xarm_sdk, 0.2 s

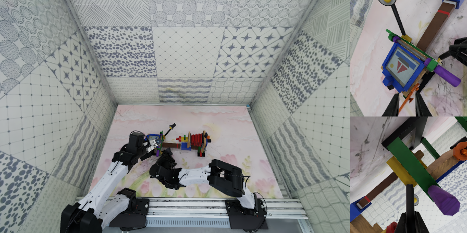R 267 127 99, 94 12 -31, 11 76 64, 10. L 283 222 151, 62 -21 -75, -74 -47 -48, 22. Camera -95 65 906, 62 1 -78, 1 -100 0
right.set_servo_cartesian([267.1, 127.1, 99.1, 116.0, 45.0, 116.2])
right.set_gripper_position(96)
left.set_servo_cartesian([282.6, 221.7, 150.8, -147.3, -26.7, -73.8])
left.set_gripper_position(218)

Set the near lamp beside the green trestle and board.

right.set_servo_cartesian([266.1, 127.0, 97.9, 116.9, 45.6, 117.3])
right.set_gripper_position(0)
left.set_servo_cartesian([282.4, 221.7, 150.8, -147.3, -26.7, -73.9])
left.set_gripper_position(217)
